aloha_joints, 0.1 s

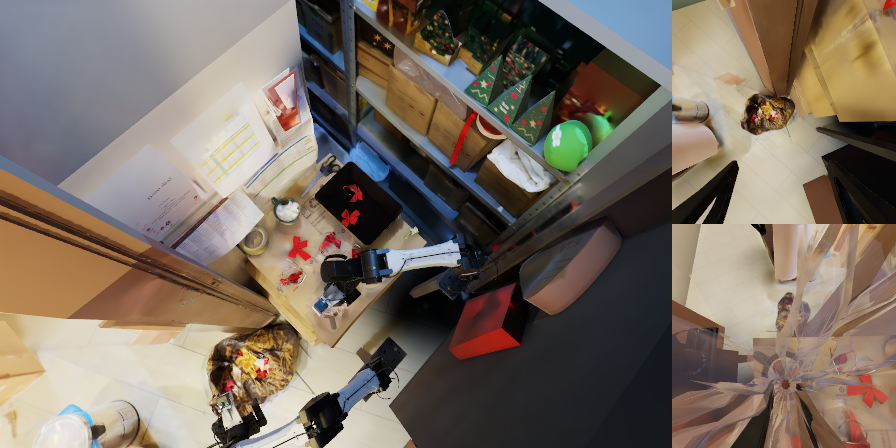R joints 51 112 107 -53 -22 -30, 259 190 207, 1 62 -79, 100 -5 -2, 24. L joints 68 129 119 -81 30 91, 238 600 120, 46 -20 -87, -39 -92 1, 95. Camera 189 235 1351, 19 -20 -96, -72 -69 0
[1.192, 2.246, 2.070, -1.416, 0.521, 1.589, 1.00, 0.888, 1.953, 1.866, -0.931, -0.387, -0.518, 0.25]

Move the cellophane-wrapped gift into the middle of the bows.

[1.192, 2.246, 2.070, -1.416, 0.521, 1.589, 1.00, 0.887, 1.941, 1.857, -0.920, -0.385, -0.521, 0.00]
